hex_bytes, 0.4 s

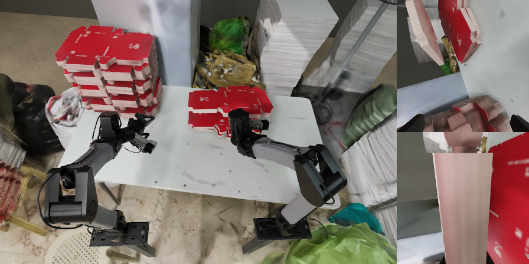R 187 724 595, 18 31 93, 2 95 -32, 20. L -197 751 535, 62 44 65, -36 89 -27, 91. Camera 907, 1 83 56, 100 -1 0

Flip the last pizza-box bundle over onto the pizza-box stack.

7FE803809800800800FFF8017FD8017FE800812000
